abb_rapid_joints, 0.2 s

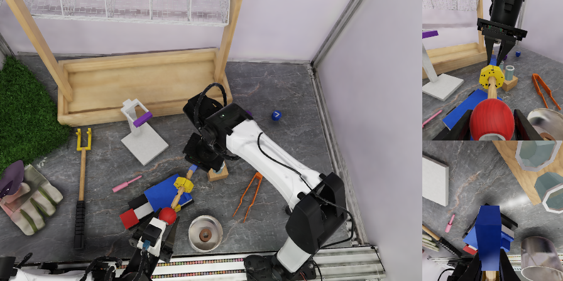R joints 36 105 90 -69 -15 62, 275 -61 134, -5 27 -96, -46 -86 -21, 17. L joints -95 81 17 51 -67 -12, 131 15 148, 88 -45 -13, -46 -89 0, 43. Camera 5 -6 865, 42 -13 -90, -6 -99 11
T_ROB_R: MoveAbsJ [35.8,104.6,89.9,-69.0,-14.5,61.9], vmax, fine, tool0;
T_ROB_R: g_MoveTo 17.4;
T_ROB_L: MoveAbsJ [-94.9,80.6,17.2,51.1,-66.9,-12.2], vmax, fine, tool0;
T_ROB_L: g_MoveTo 43.2;

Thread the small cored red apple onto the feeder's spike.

T_ROB_R: MoveAbsJ [35.5,104.8,90.3,-68.5,-13.8,62.0], vmax, fine, tool0;
T_ROB_R: g_MoveTo 0.0;
T_ROB_L: MoveAbsJ [-95.1,79.9,16.7,50.7,-67.2,-12.6], vmax, fine, tool0;
T_ROB_L: g_MoveTo 37.2;
